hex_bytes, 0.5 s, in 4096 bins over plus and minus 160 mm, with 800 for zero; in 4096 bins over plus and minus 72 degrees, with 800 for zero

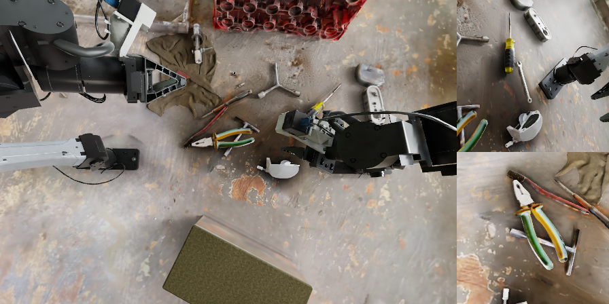R 117 443 96, -65 72 23, 28 -5 96, 37. L -101 369 193, 86 48 17, 49 -68 -54, 34. Camera 715, -2 99 16, 100 2 0

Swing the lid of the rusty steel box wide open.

5832095F99BA8A6689CAF2A5BBB75160863274DCE5
